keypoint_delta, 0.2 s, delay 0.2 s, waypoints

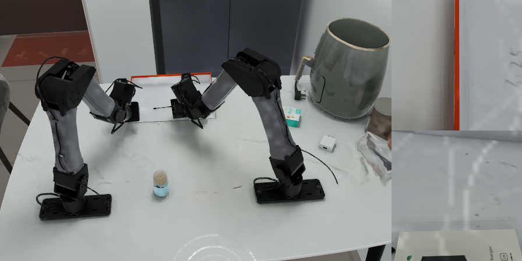R -48 934 1134, -14 54 83, 98 -2 18, 77. L -259 940 1107, 0 62 78, 100 -3 3, 3. Camera 967, -1 68 73, 100 2 0

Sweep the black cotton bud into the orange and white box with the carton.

R501499499485500497513500503 L502499502531497501469499499
